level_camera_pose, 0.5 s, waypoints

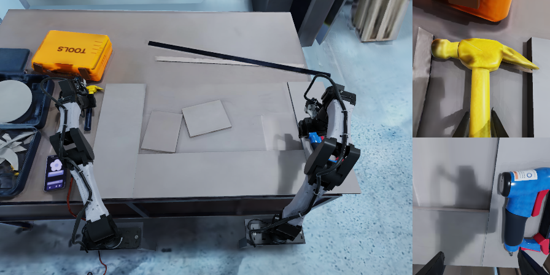R 440 850 462, 1 100 1, 100 -1 10, 77. L -565 966 711, -7 76 65, 99 -4 16, 21. Camera 985, 1 89 47, 100 -1 0
R610713366501600501600499510077 L359741428493576565599496516021

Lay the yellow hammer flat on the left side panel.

R604712366500600503600500509078 L358733429492571569599498515000
